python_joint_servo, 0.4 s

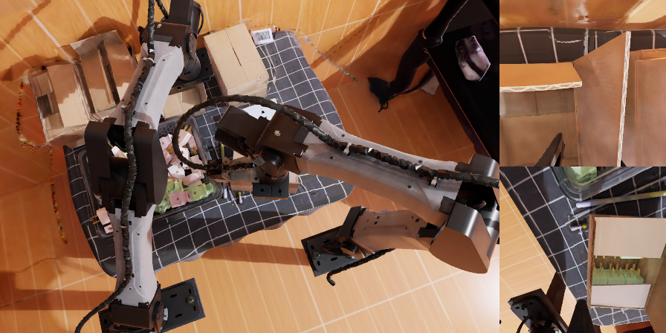R joints 41 75 59 -70 -2 -27, 162 -79 118, 2 6 -100, 93 -36 0, 0. L joints -27 136 121 -58 -1 -25, 476 -14 64, 27 -12 -96, -6 -99 10, 35. Camera -9 12 808, 30 -10 -95, -33 -95 0
right.servo_j([0.719, 1.316, 1.021, -1.214, -0.033, -0.476])
right.gripper.move(0.000)
left.servo_j([-0.479, 2.381, 2.119, -1.012, -0.018, -0.431])
left.gripper.move(0.035)

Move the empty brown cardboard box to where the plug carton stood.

right.servo_j([0.666, 1.324, 0.929, -1.104, -0.040, -0.505])
left.servo_j([-0.475, 2.394, 2.086, -0.979, -0.006, -0.421])
left.gripper.move(0.034)
